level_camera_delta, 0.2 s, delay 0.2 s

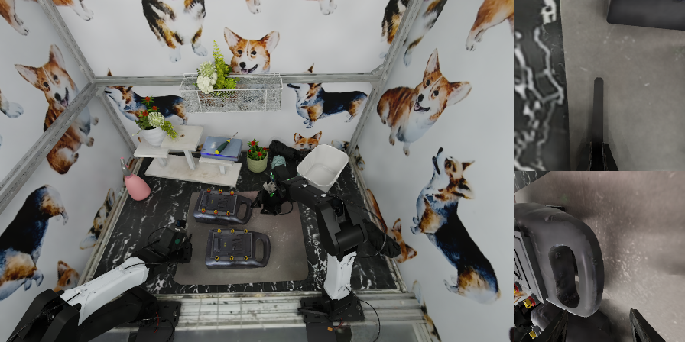R -4 807 480, -65 76 4, 75 65 -8, 52. L -286 862 338, 7 84 53, 100 -3 -8, 8. Camera 880, -1 76 65, 100 1 0

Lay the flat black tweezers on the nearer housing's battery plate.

R500500500500500500501 L506415476497494500492
